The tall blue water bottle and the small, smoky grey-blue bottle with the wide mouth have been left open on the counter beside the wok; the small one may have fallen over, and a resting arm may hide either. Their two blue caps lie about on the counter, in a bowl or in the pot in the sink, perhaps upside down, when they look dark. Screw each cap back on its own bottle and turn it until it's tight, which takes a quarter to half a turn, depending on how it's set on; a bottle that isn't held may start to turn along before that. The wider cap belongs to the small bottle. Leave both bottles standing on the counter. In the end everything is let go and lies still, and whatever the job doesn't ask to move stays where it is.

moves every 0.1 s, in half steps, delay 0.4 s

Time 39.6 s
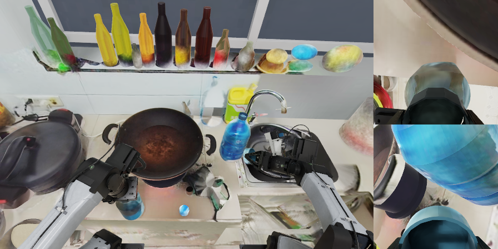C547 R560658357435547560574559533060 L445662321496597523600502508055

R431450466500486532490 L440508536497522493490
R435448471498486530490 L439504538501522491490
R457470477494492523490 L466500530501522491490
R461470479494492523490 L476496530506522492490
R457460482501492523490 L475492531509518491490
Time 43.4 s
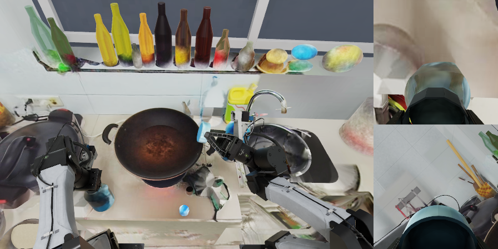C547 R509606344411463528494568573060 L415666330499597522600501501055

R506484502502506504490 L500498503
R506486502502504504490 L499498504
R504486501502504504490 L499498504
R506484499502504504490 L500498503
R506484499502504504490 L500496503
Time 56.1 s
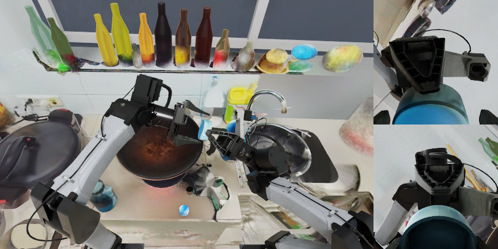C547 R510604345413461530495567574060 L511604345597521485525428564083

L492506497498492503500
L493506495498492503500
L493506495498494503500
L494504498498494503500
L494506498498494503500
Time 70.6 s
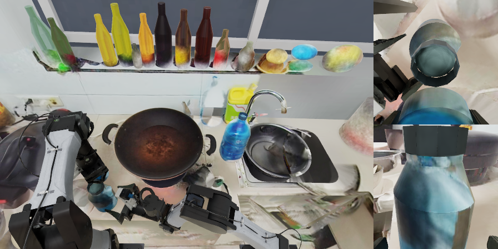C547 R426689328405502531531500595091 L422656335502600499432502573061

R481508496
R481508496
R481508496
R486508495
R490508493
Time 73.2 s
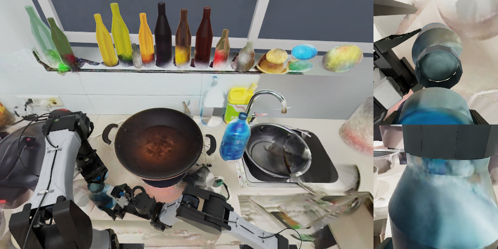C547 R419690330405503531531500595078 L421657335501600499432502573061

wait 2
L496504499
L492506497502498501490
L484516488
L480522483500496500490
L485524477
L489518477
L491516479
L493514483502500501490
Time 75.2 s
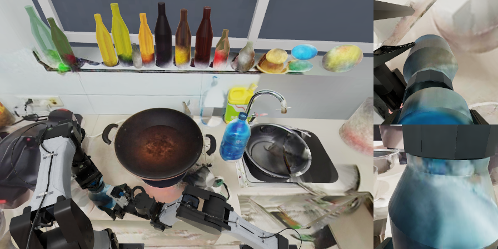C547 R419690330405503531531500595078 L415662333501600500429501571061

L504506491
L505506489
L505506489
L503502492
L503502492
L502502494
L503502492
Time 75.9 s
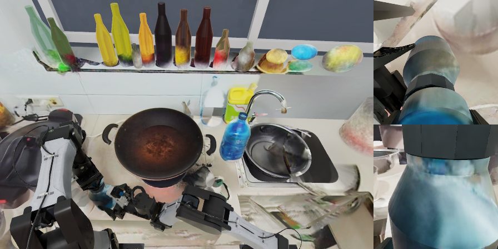C547 R419690330405503531531500595078 L415664332501600500429501571061

L502502494
L502502494
L502502494
L502502494
L502502494
L502502494
L502502497
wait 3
L500506500
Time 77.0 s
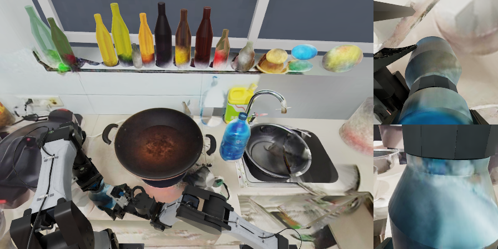C547 R419690330405503531531500595078 L416664331501600500429501571061

L500512500
L501512498
L500512500
L500514500
L499512502
L499512502
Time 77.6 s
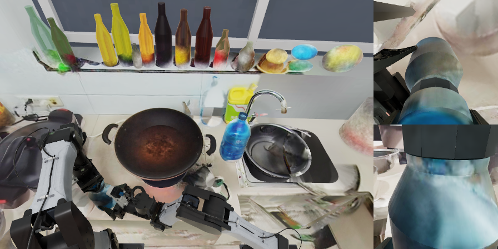C547 R419690330405503531531500595078 L416665331501600500429501571061

L499512502
L499510502
L499512502
L499518502
L500500500
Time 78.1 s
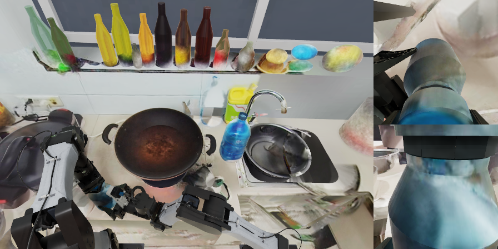C547 R419690330405503531531500595078 L416668331501600499429501571061

L500500500500500500490
hold
hold
L500506500496500499490
L503512500494500498490
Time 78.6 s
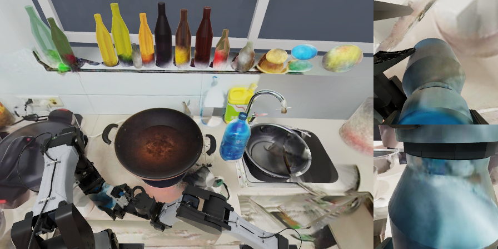C547 R419690330405503531531500595078 L416668331500600501430499571061

L504514498492500497490
L505520496488500496490
L505526496486500495490
L505528496486500495490
L503528495486528495490
L503528495486558495490
L503526495487584494490
L503526495487600494490
L505526496487608494490
L506526495487612494490
L505526493487612494490
L506526492487614494490
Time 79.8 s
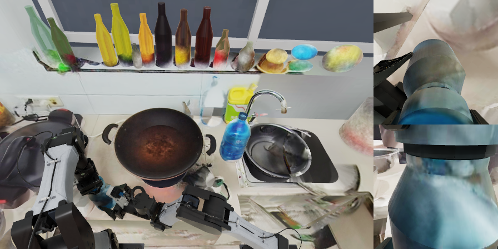C547 R419690330405503531531500595078 L416668331501600501448500585061

L506520492489610495490
L506514492492610494490
L506514492492610494490
L504514491492610494490
L503514492491610496490
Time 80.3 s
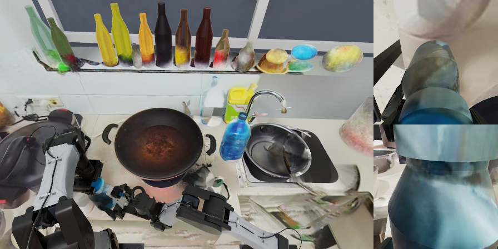C547 R419690329405503531531500595078 L416670331502600499504501600061

L504514491491612496490
L503514490491612496490
L503514490491612496490
L500514490490610497490
L500514490491610499490
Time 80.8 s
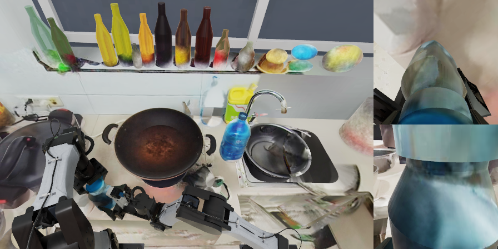C547 R419690329405503531531500595078 L416670331503600499569499573061

L500514490491612499490
L500514490491614499490
R502502504 L498514489490586497490
R502502504 L498514489488558499490
R501502506 L500514490490536500490
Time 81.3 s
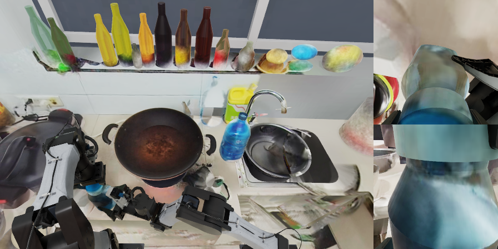C547 R419690329405503531531500595078 L416670331503600498598497518061

R501502506 L499514492490524500490
R503502507 L500500500500500500490
R503502507
R503502507
R503502507
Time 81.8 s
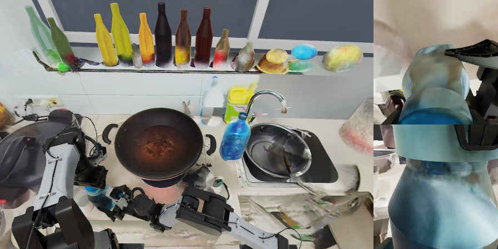C547 R418690329405503532532500595077 L417670331503600498599496484061

R501502506500498500515 L503500500500502500532
R501502506500498500515 L501500498500502500532
R501502506500498500513 L501500498500502500525
R497488505505500503500
R496486502507500505500
R496484502507500505500 L503500502
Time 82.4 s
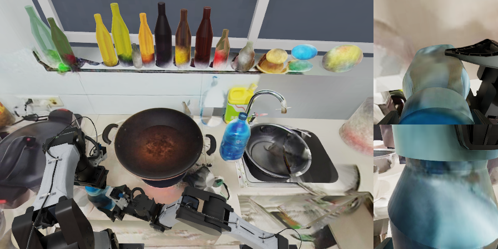C547 R419691329405504531531501595084 L416670331503600497599497484078

R496486502507500505500 L503500502
R496484502507500505500 L503500502
R512478496507500505500 L503482502
R529472491508500503500 L503466502
R549454483510500507500 L509442509507500497500
R557422479511502513500 L515422520514500498500
R562412475511502513500 L521416525518500498500
R536410484511502515500 L521436522517500497500
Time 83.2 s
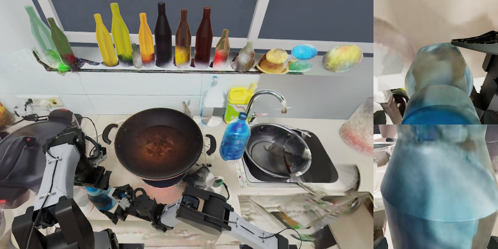C547 R421695328405508531531502595091 L416670330502600496599497483090

R532412483507506507500 L543444526525498493500
R538422481501510498500 L564448528530496489500
R547424479499514494500 L577442530534496487500
R540416482498518496500 L582442529536494484500
R536420484497520493500 L587446533537492482500
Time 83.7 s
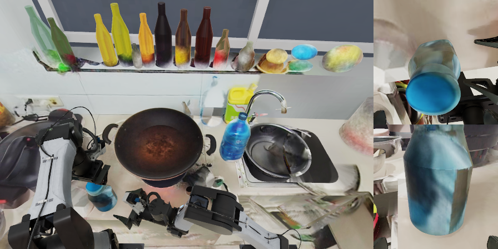C547 R435694324406511531531502595091 L418659331501600500598499481090

R533424489497522493500 L586450531536490481500
R532422493498522496500 L588458531533490482500
R534424497496522495500 L590466529532488483500
R535426495496520495500 L589472526528486485500
R537426497496520495500 L581482521524484487500
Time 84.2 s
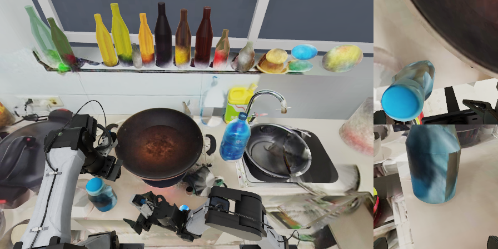C547 R447691319412530536539504592091 L432651335505598520597499478090

R540428496495518494500 L576486524524484487500
R541432497495518494500 L573488525524484490500
R551434497493518493500 L563490522521484491500
R560438496491518491500 L553492523519484491500
R548440498494516498500 L536494518515484493500
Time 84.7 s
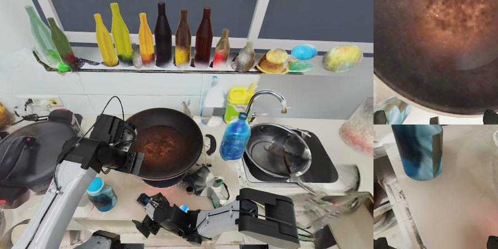C547 R458687316424549542550503586091 L452644342514589543597497475090

R547444499496516499500 L517496510508488496500
R556454498495516494500 L504500505504490498500
R561458497493516493500 L501500506501492498500
R558456497493516495500 L503500502501494498500
R560460498493516495500 L503498502
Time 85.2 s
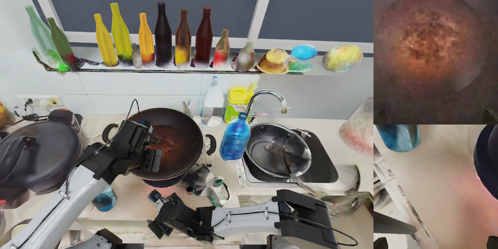C547 R473684314439566543560503580091 L465642346517581557597496477090

R563466498495516494500 L503500502
R537466504499510502500 L503500502
R537472507497512500500 L506500502
R544480507498512496500 L506498502
R548484505496512495500 L506498502
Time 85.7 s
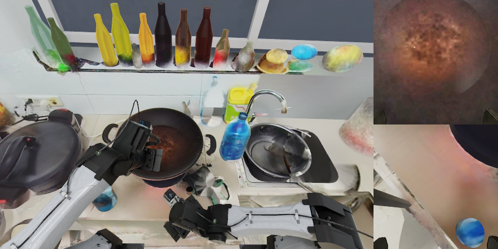C547 R491684311456580541568501573091 L464643346515580558598497479090

R534480504497510500500 L505498503
R518478506499506504500 L505498503
R497486510503502507500 L506498502
R485494514504498508500 L505498503
R481498516504498508500 L505498503
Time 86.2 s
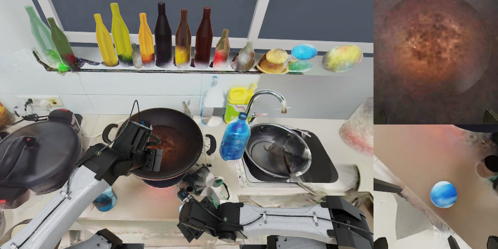C547 R504685310468587539575498566091 L464643346515580558598497480090

R481500516504496505500 L505498503
R481504513505496503500 L505498503
R480504515505494503500 L505498503
R481502513505494503500 L503498502
R482500514506494502500 L504500501
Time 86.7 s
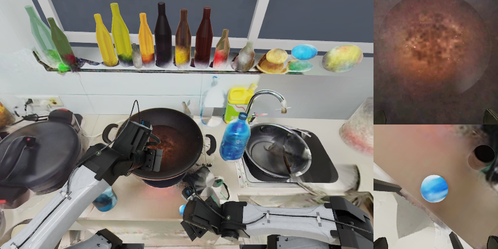C547 R506686311470587538578499563091 L464643346515580558598497480090

R482496512506492502500
R483492510508492503500
R483488510507492505500
R483486510508492503500
R481484509508492503500
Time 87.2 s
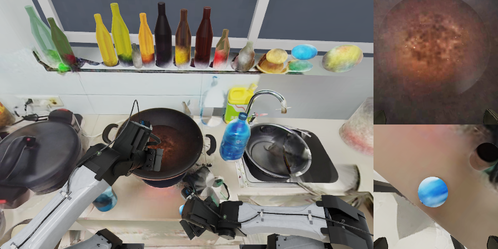C547 R506689312470588538579500562091 L465643346515580558598496481090

R481484509508492503500
R481484509508492503500
R481484509508492503500
R481484509508492503500
R481484509507492505500
R484484508507494505500
R488486506505498503500
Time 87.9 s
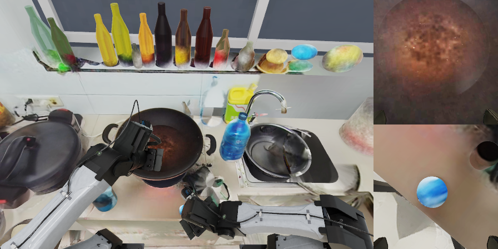C547 R506690312471588538579500562091 L465642346515580558598496481090

R490488507
R490486507
R491488506
R490486507
R491486506
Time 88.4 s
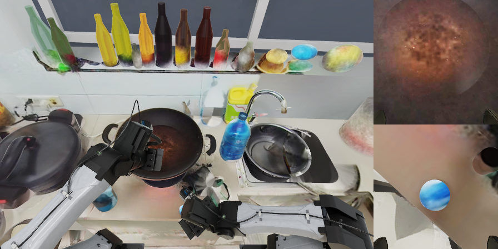C547 R505690313469587538576499564091 L465643347515580558598496481090

R490486507
R490486507
R490486507
R491488506
R490486507
R491488506
R491488506
R491488506
R487492511502500504476
R484496516502500504476
R477512525503500502489
R472524529
R481520521
R484518516
R482516514
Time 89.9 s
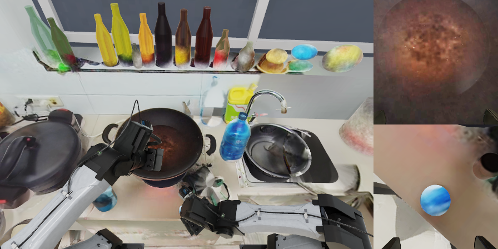C547 R503690314468586539577499564068 L465643347515580558598496481090

R482520514
R487520511
R488514506
R488512506
R489512505
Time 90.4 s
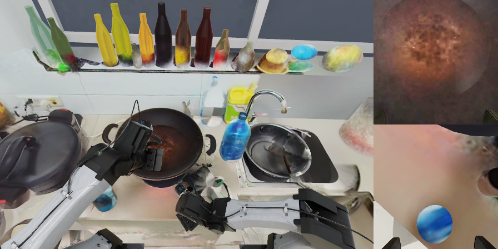C547 R500695319468586541577498564068 L465643347515580558598496481090

R488514506
R489514505
R490510503
R494504501
R496500499
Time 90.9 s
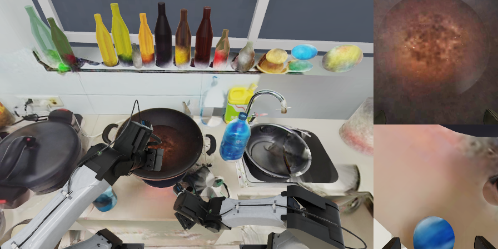C547 R498698320469586541577498564068 L465643347515580558598496481090

R494498498
R494498498
R494498498
R494498498
R494498498
R496498499
R496498499
R496498502
R496498502
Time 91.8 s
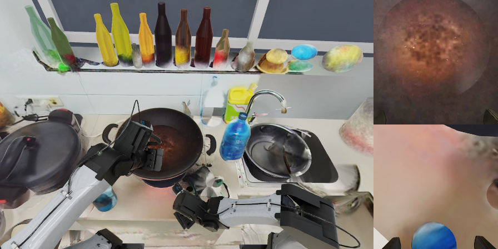C547 R498700321469586540577498564068 L465643347515580558598496481090

R496498502
hold
hold
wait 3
R500502500500500500460
R500506500500500500460
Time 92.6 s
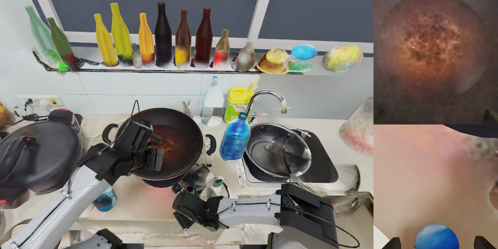C547 R497700321468586539576499564068 L465643347515580558598496481090

R501506498500500500460
R504506498498500499461
R506504499498500499461
R506504499498500499461
R509486494
R511468488
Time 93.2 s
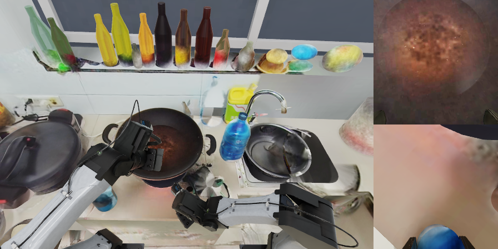C547 R496700321467586540576499564039 L465643347515580558598496481090

R513438485
R510410483503500507490
R503394482505500511490
R499420487505502511490
R507428483504502508490
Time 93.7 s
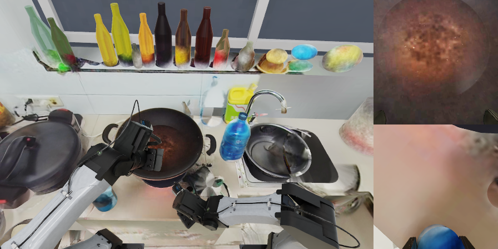C547 R499700321471588538576498564039 L465643347515580558598496481090

R523428477
R530412475503504507490
R516422484506504512490
R523430485507506510490
R541436477504506505490
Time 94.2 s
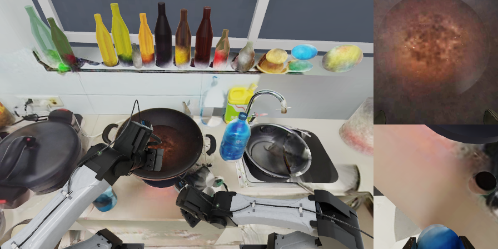C547 R502686318470588537576498565039 L465643347515580558598496481090

R552426475504506505490
R533434484506506509490
R538440495507508510490 L508500503503500500500
R556448501507510505490 L517500507507500500500
R570442505505510503490 L521502508510500500500
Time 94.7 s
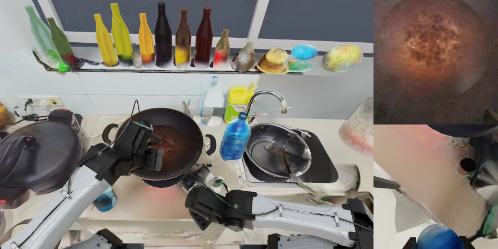C547 R509673313470588537575498566039 L465643347515580558598496481090

R547450509505510506490 L511510505
R534454532507508505490 L521518508508496503500
R531458549504506498490 L538524512513494502500
R535452562502506497490 L550530516516494502500
R522466542 L526536511509492504500
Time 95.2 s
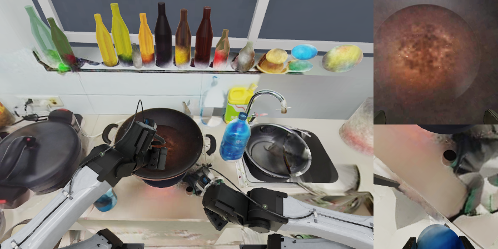C547 R519662311470587539578499563039 L469640348518576563597495478090

R519470538501494496490 L527534514511490505500
R520466544496494495490 L539530518516490502500
R524456556498494496490 L552534520519492501500
R515466538500492497490 L528538512511490505500
R516468533498490499490 L528536512511490505500
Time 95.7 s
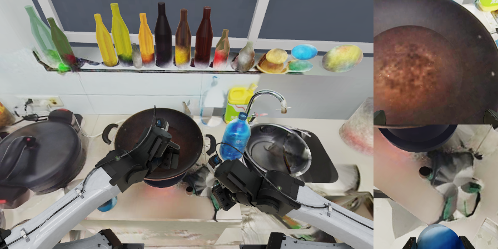C547 R525654322472585544583498556039 L479640351521567571597495476090

R521464539497492498490 L537530517516492502500
R526454553498494499490 L552534517520492502500
R517466534498492499490 L529542511513492506500
R518468533497490500490 L529540511513492509500
R525466537497490500490 L535532513518492506500
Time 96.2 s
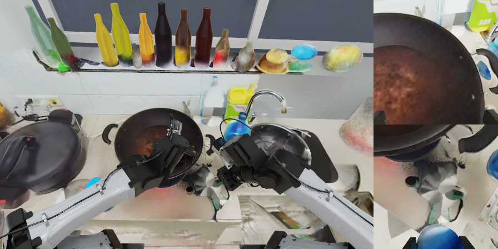C547 R530645334475587543584497555039 L493639356524553581597494476090

R530458551499492502490 L550534513521494505500
R518468533499490502490 L529544508512494514500
R518470533498490503490 L526542509513494516500
R526468536498490503490 L536530511520492514500
R536462550499492504490 L548530512522492513500
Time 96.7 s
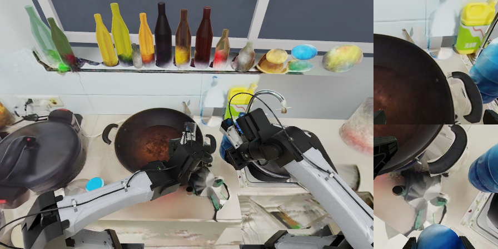C547 R536637345476587543584497554039 L506639359526537589597490476090

R521472532499492504490 L531538508514494518500
R522476535499490504490 L530528509516492516500
R527474539499490504490 L544510511521492512500
R536470553499492504490 L558512512522492513500
R522480535499492504490 L543512508517492514500
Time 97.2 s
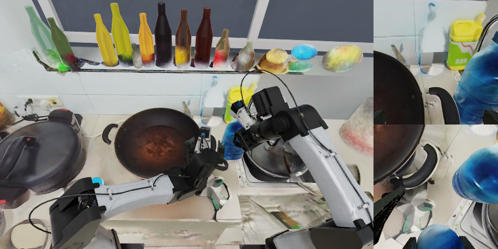C547 R544630357475587543584498554039 L518641362525523594597492477090

R522486538499492504490 L542506510520490514500
R528486544499492504490 L552496513522490511500
R537486558499494504490 L567500513524490512500
R524494542499494504490 L547512509516492516500
R514500532499494504490 L543514508516492519500
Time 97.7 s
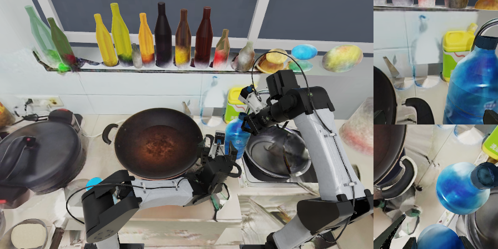C547 R552624367473586543584499554039 L529642364521509597598494479090

R508500523499494504490 L543506508518492513500
R508500523498494503490 L547508506518492513500
R507506522496496502490 L543518506513494516500
R503508517 L535516505510494517500
R500506507 L524512505507496515500
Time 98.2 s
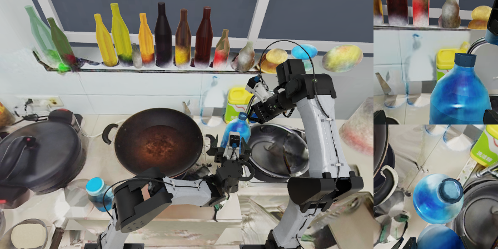C547 R559622378472586543584499555039 L541639366516493598598494483090

R498502499 L520510502508498513500
R493502495 L520512502507498510500
R493504495 L523514502507498510500
R493506495 L523518502508498513500
R492506494 L523516502509498511500
